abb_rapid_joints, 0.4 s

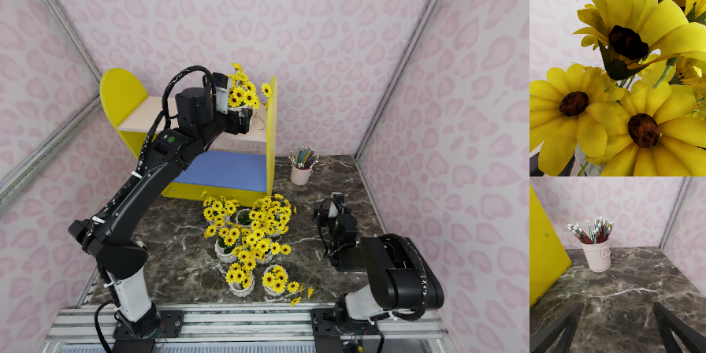R joints -2 90 14 63 0 0, 374 -314 112, 97 -2 -25, -2 -100 -1, 94. L joints -33 111 128 -28 -10 -1, 498 26 464, 91 -38 -18, -39 -92 1, 93. Camera -44 -56 799, 64 -1 -77, -1 -100 0
T_ROB_R: MoveAbsJ [-1.7,90.2,13.8,62.8,-0.2,0.5], vmax, fine, tool0;
T_ROB_R: g_MoveTo 94.1;
T_ROB_L: MoveAbsJ [-32.8,110.9,128.5,-27.5,-9.7,-1.5], vmax, fine, tool0;
T_ROB_L: g_MoveTo 93.4;

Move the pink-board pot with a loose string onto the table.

T_ROB_R: g_MoveTo 94.2;
T_ROB_L: MoveAbsJ [-32.7,111.5,127.6,-27.4,-9.2,-1.0], vmax, fine, tool0;
T_ROB_L: g_MoveTo 94.2;
